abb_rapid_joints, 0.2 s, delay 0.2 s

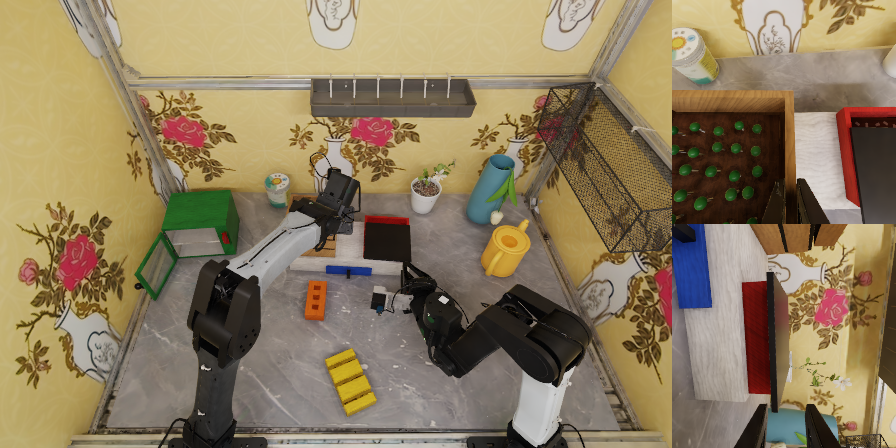R joints 35 109 26 75 22 -83, 382 -110 112, 97 23 -11, 13 -4 99, 26. L joints -31 117 104 -37 -18 -19, 493 69 183, 68 -5 -73, -9 -100 -2, 7. Camera -130 61 894, 65 0 -76, 0 -100 0
T_ROB_R: MoveAbsJ [35.4,108.6,26.0,75.4,21.9,-82.8], vmax, fine, tool0;
T_ROB_R: g_MoveTo 25.7;
T_ROB_L: MoveAbsJ [-31.4,117.4,104.2,-36.8,-18.3,-19.2], vmax, fine, tool0;
T_ROB_L: g_MoveTo 6.9;

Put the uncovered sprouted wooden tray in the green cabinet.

T_ROB_R: MoveAbsJ [45.1,109.6,34.0,59.3,44.3,-79.7], vmax, fine, tool0;
T_ROB_R: g_MoveTo 8.7;
T_ROB_L: MoveAbsJ [-29.0,102.6,94.5,-37.5,-18.8,-17.9], vmax, fine, tool0;
T_ROB_L: g_MoveTo 0.0;
